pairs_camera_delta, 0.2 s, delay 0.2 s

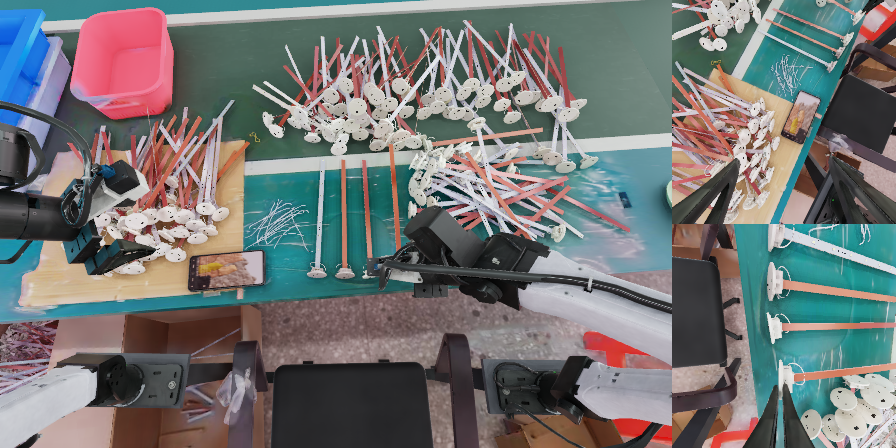R 135 87 653, -31 13 94, 0 -99 14, 3. L -313 3 527, 46 9 88, 49 80 -34, 91. Camera 708, 0 -37 -93

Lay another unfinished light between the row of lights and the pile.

R: position x=-2 y=+13 z=+16 rotation rx=-4.7 ry=-1.6 rz=-0.5 grip=-3 | L: position x=+0 y=+0 z=+0 rotation rx=+0.1 ry=+0.0 rz=-0.1 grip=+1
